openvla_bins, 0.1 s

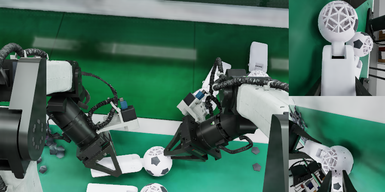R 59 122 683, -71 46 53, 70 42 57, 17. L -63 153 690, 61 74 28, 16 22 -96, 44. Camera 709, 0 -52 -85

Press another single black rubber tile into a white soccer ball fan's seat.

127 129 128 125 126 129 94 128 128 128 128 128 128 0
